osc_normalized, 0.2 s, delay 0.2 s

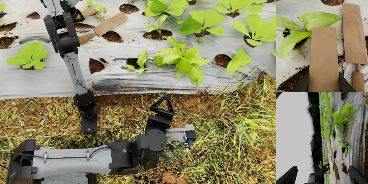R 290 -13 331, 40 92 -5, -7 -3 -100, 92. L -19 598 252, 52 43 -74, 61 -79 -3, 46. Camera 170 -381 934, 6 58 -81, 99 -10 0

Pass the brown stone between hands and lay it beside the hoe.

[0.000, 0.000, 0.000, 0.000, 0.000, 0.000, -0.99, 0.000, -0.001, -0.097, -0.025, 0.023, 0.002, 0.99]
